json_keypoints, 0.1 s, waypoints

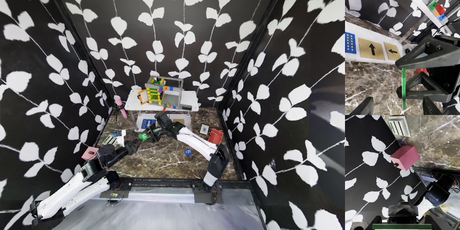R 224 112 273, -3 85 -52, -57 -44 -69, 49. L 189 145 276, 76 -60 -25, -31 -67 67, 56. Camera -125 -57 908, 64 0 -77, 2 -100 2
{"right": {"points": [227.2, 9.5, 335.6, 243.7, 127.3, 297.3, 204.3, 96.7, 249.1]}, "left": {"points": [97.1, 216.7, 305.1, 177.1, 119.6, 301.2, 200.5, 170.8, 249.8]}}

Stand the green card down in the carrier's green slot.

{"right": {"points": [227.5, 9.1, 335.9, 231.0, 117.7, 283.3, 215.9, 106.0, 264.9]}, "left": {"points": [105.4, 210.1, 308.4, 184.6, 112.2, 307.6, 209.3, 162.4, 255.5]}}
